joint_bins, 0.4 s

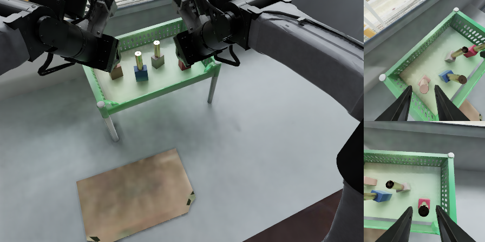R joints 27 114 103 -41 1 -1, 471 -67 189, 54 28 -79, 46 -89 0, 46. L joints -23 105 95 -42 1 0, 449 117 202, 55 -24 -80, -40 -92 0, 46. Camera 21 -6 629, 50 -6 -86, -7 -100 3

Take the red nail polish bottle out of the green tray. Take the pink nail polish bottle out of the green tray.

128 131 129 130 128 128 124 128 131 128 131 128 128 123
